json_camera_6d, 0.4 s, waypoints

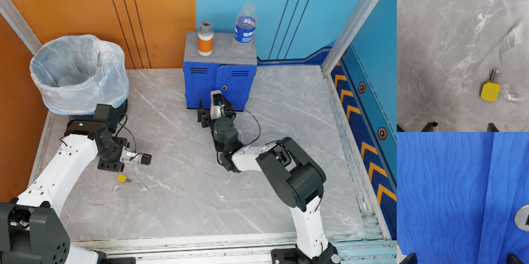R 46 -112 893, -19 -85 50, 98 -17 8, 75. L -244 93 815, 5 36 93, -15 92 -35, 45. Camera 860, 0 -47 -88
{"right": {"position": [0.046, -0.112, 0.893], "rotation": [-0.012, -0.507, -0.862, 0.983, -0.166, 0.083], "gripper": 0.075}, "left": {"position": [-0.244, 0.093, 0.815], "rotation": [0.987, 0.121, -0.104, -0.150, 0.925, -0.350], "gripper": 0.045}}

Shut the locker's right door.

{"right": {"position": [0.046, -0.116, 0.897], "rotation": [0.000, -0.502, -0.865, 0.982, -0.162, 0.094], "gripper": 0.076}, "left": {"position": [-0.262, 0.122, 0.813], "rotation": [0.977, 0.204, -0.066, -0.212, 0.868, -0.450], "gripper": 0.044}}
